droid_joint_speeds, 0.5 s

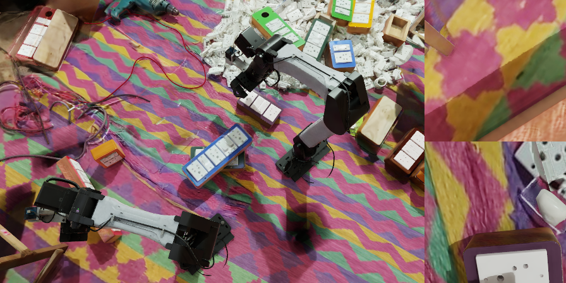R joints 1 84 66 -62 -6 -4, 289 -206 125, 19 11 -98, 10 -99 -9, 94. L joints 34 84 74 -51 -13 -17, 276 463 186, 26 45 -86, 82 -57 -5, 93. Camera -26 212 1073, 24 -20 -95, -65 -76 0

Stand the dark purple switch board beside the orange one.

[0.00, -0.08, -0.15, 0.08, 0.06, -0.12, 0.00, 0.22, -0.05, -0.08, 0.08, 0.17, 0.25, 0.00]
